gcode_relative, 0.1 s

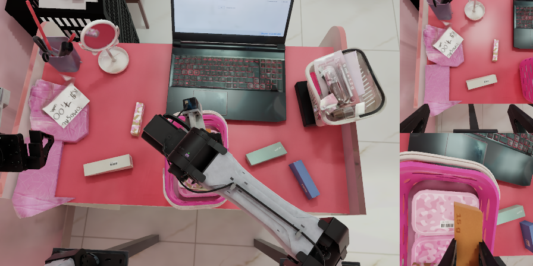R 308 1 161, 37 -14 -92, 16 -96 21, 25. L 273 353 307, 49 -1 -87, 1 -100 2, 95. Camera 144 -8 844, 27 4 -96, 4 -100 -3

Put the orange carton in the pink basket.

T1 G91 G1 X1.1 Y-1.3 Z-1.1 A-1.1 B-0.2 C-0.5 S21.4
